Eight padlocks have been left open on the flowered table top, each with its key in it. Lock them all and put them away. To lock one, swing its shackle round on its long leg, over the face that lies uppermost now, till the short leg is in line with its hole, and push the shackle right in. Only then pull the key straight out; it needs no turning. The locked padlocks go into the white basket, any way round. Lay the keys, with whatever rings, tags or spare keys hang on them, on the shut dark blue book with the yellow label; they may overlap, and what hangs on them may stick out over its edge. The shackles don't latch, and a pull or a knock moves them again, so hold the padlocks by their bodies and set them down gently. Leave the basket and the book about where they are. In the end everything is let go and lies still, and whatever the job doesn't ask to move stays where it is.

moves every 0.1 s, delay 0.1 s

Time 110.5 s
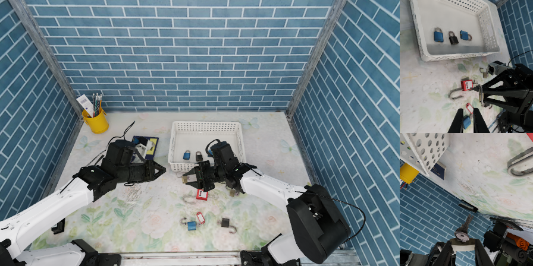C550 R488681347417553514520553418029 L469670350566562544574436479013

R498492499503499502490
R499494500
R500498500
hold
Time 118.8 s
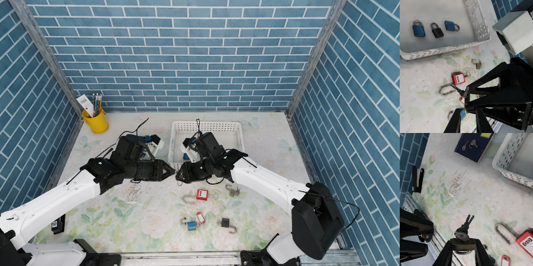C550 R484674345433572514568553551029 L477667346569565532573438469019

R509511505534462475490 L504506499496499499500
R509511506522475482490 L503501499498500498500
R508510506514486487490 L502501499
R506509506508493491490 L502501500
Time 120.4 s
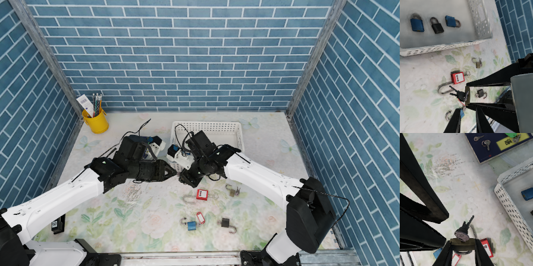C550 R486677347445582517547513587029 L478669346569566530572436473019

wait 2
L502508502499498500500
L504515504499497500500
L506518505498497501500
L508515506499497501500
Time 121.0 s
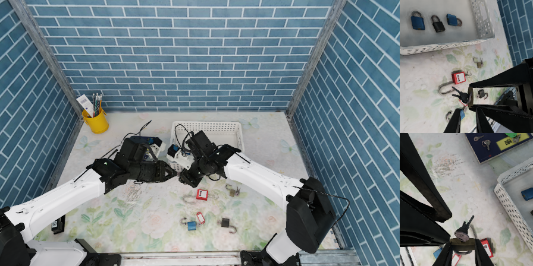C550 R486677347445582517547513587029 L479673346569567529573436475019

L509507506
L507505506
L506498505502499499493
L507493505502500498493
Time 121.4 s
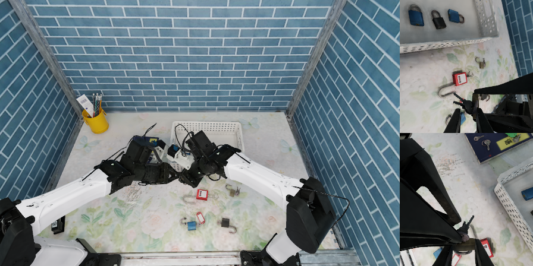C550 R486677347445582517547513587029 L481675347569567529573436476018

L505493504501500499495
L504494504
L503493504501499499486
L503493504501499499487
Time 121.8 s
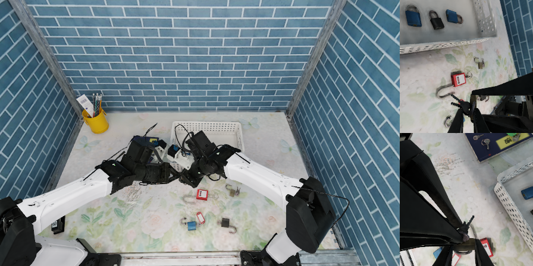C550 R486677347446582517548513587029 L482675347569566529572435475012

L503493504501499499488
L503493504501499499488
L503493504501499500488
L503493504
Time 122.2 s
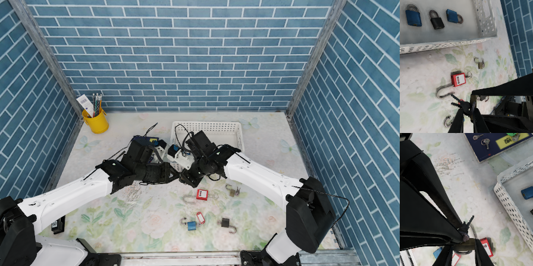C550 R486677347446582517548513587029 L482675347569567528572435476012

L502494504
R498499499 L502494503503500498490
L502494503503500498490
R498499499 L502494503503500498490
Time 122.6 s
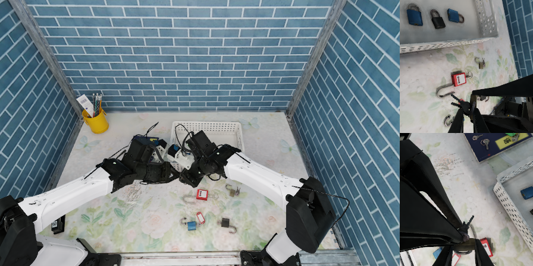C550 R486677347446582518548513587029 L482675348568567529573436477012

L502494503503500498490
L502494503503500498490
L502494503503500498490
L502495502502500498490
L502495502
R499500498 L502495502
L502495502
L502495502
R499500498 L502495501
R499500498 L498496501501501500490
R499500498 L495496500500501501490
R499500498 L491492502499502501490
R499500498 L489487503
R499500498 L489480507500502500490
R502503496 L492483505
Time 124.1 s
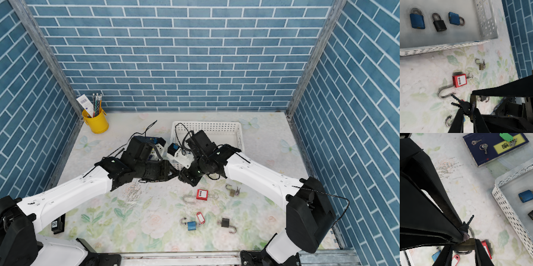C550 R485676348444581519548513587029 L481674349568567529573436476012

R503504495498499498490 L495489501
R504504495498500497490 L497495497
R505505497499500496490 L496499495498502501490
R505505497499499496490 L496500495498502501490
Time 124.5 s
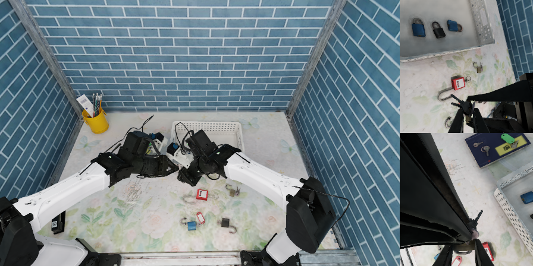C550 R485676348443580518548515587029 L480670351569566530572436475012

R505505498499499497490 L496500496
R504504499500499497490 L496501497
R504504499 L496502498
R503503500 L497503499
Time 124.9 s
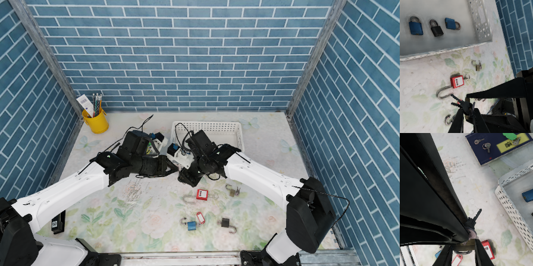C550 R485676347444581516547515587029 L480669350570566528572435474012

R502503501 L497503500
R501502502 L498503500
R501502502 L498502501
R501501502 L498502501
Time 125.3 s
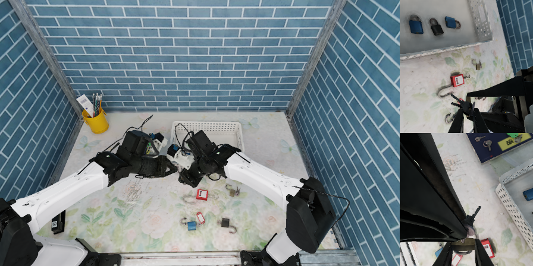C550 R486677346445582516547515587029 L480669350570566528572435474012

R501501502 L498502501
R500501502 L499502501
L499502500
L499502500
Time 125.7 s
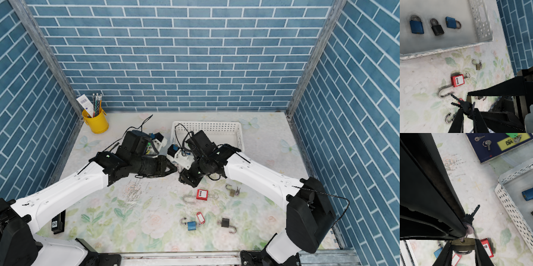C550 R486677346445582516547514587029 L479669350569566528572435474012

L499502500
L500502500
L500502500
hold
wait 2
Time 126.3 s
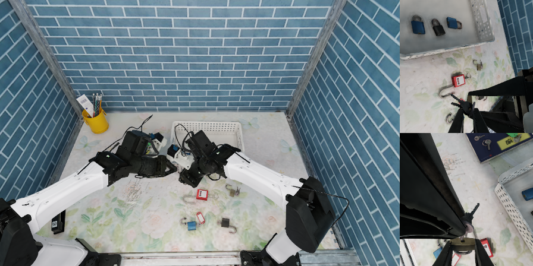C550 R486677347445582516547514587029 L479669350569567528572436475012

L499496504
L497490508500499499490
L497491507
L499494505
R501501498 L502497503
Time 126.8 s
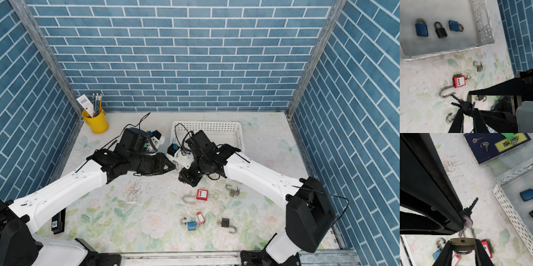C550 R486677347445582518548513587029 L478668351568567529573436476012

R501501497 L502498502
R501501497 L503498502
R501501497 L503498502
R501501498 L503498502
R501501498 L503498502
R501501498 L503498502
R501501497 L502498502
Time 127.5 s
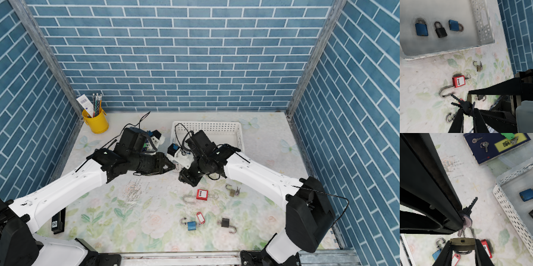C550 R486677348445582518548513587029 L478668351569567529573435477012

R500500497 L502498502
R500500497 L501498502
R500500498 L501497502
R499500498 L501497502
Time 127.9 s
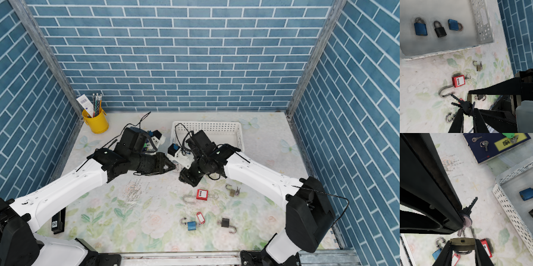C550 R486677348446582518548513587029 L478668351569567528573435476012

R499500498 L501497502
R499500498 L501497502
R499500498 L501497502
R507502508502498498490 L493493501
R514504518505496495490 L485488501
R529507539511491487490 L473496514501497501490
R540506564519490482490 L464513518497496504490
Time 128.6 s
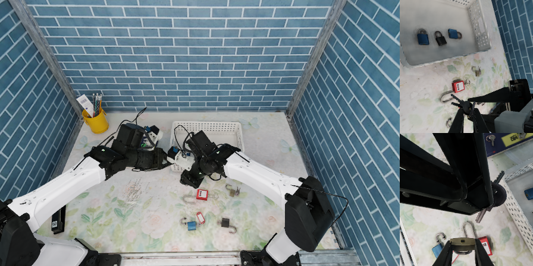C550 R488679346448584513542512590029 L476663356570563533571435474012

R551504582525484475490 L456534530494492507490
R557504587528479469490 L453549540491489509490
R561505588527472463490 L451558544489487511490
R565506587524469458490 L450558545489485511490
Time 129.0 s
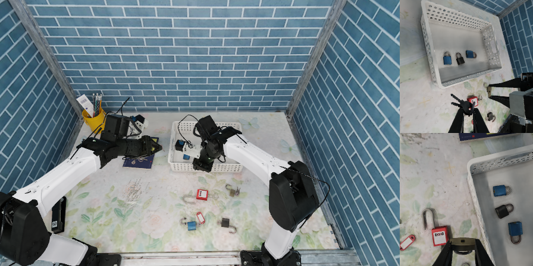C550 R501683369465592520520487597029 L460669375562565545577438484012

R568508585518466456490 L446552545490484512490
R571508582513466454490 L443549545490482512490
R569513574507469457490 L440549543489482512490
R568519565503472460490 L439552539488482512490
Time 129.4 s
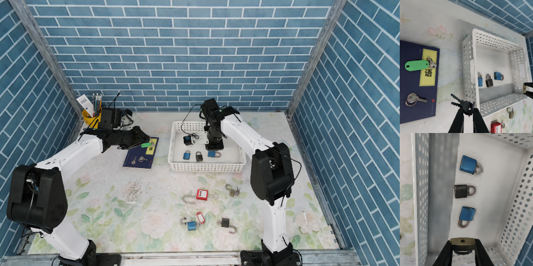C550 R513686392488596524481474595029 L445677393549569553582443498012

R557531546500477467490 L449557533487485511490
R547541532498482472490 L459561528486487509490
R535543520500490480490 L480562517486491507490
R526540518504497486490 L495562508487493506490
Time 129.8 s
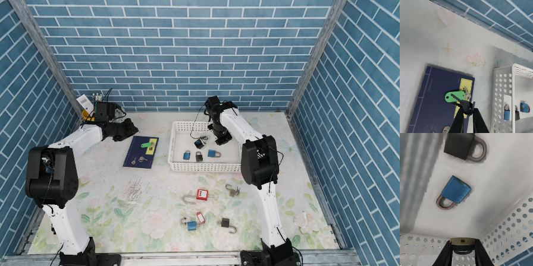C550 R526701403509598519448489585029 L428690413533573559586450514012

R521533516506502491490 L503553498487496504490
R518529518508504493490 L505546494488497503490
R517522520509505495490 L506534488489498502514
R517519518508506495490 L507528483489498501513
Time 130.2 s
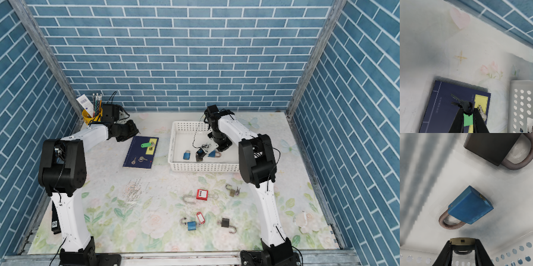C550 R526710403511598519444491582029 L427698418529575560586453517013

R517512517507507495514 L506526479488498501511
R517507516507507495514 L505527478487499501500
R517505514506507495512 L504528476487499501500
R517505512505507495500 L504528476487499501500
